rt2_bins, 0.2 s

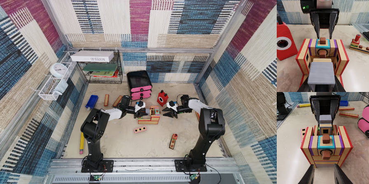R 330 -158 116, -1 93 -37, 100 0 -4, 35. L 336 -20 114, -1 -96 -27, -100 1 2, 31. Camera -105 47 911, 63 -1 -78, -1 -100 1

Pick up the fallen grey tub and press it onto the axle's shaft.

0 128 136 125 127 128 128 157 128 128 128 128 128 128 255
